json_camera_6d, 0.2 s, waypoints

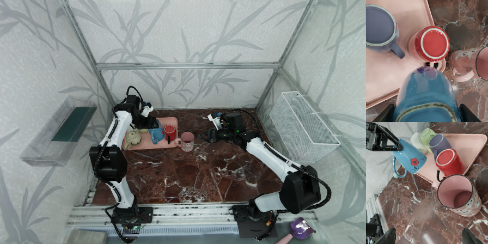R 109 68 800, -82 6 57, 57 -10 82, 65. L -178 26 872, 43 32 85, 90 -4 -44, 65. Camera 889, 0 -64 -77
{"right": {"position": [0.109, 0.068, 0.800], "rotation": [-0.103, -0.994, -0.046, 0.568, -0.096, 0.818], "gripper": 0.065}, "left": {"position": [-0.178, 0.026, 0.872], "rotation": [0.104, -0.946, 0.306, 0.898, -0.042, -0.438], "gripper": 0.065}}

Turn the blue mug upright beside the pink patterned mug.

{"right": {"position": [0.118, 0.067, 0.749], "rotation": [0.113, -0.993, -0.026, 0.322, 0.012, 0.947], "gripper": 0.066}, "left": {"position": [-0.120, 0.025, 0.818], "rotation": [-0.098, -0.942, 0.322, 0.715, -0.292, -0.635], "gripper": 0.024}}
